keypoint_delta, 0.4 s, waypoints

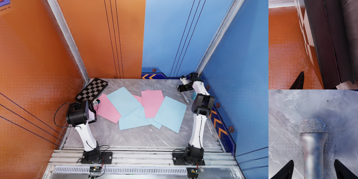R 473 830 725, -12 87 49, 97 0 22, 71. L -444 828 556, -65 29 70, 11 95 -30, 33. Camera 873, 0 76 65, 100 0 0

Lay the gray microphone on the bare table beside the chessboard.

R499529513503498502493498502 L505505517500497501500507497
